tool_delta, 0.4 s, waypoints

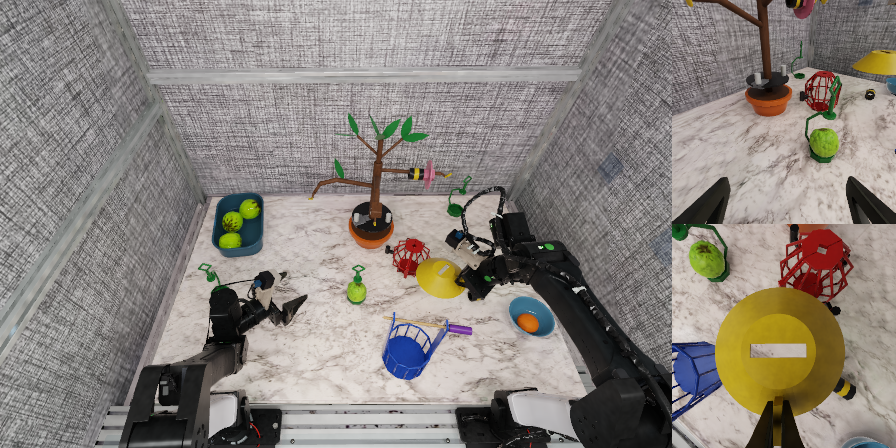R 298 697 403, -32 89 33, 73 2 68, 6. L -118 738 409, 74 13 66, 67 0 -74, 83. Camera 887, -1 77 64, 100 1 0

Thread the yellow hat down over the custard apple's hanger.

R547463481486507519494 L500500500500500500499
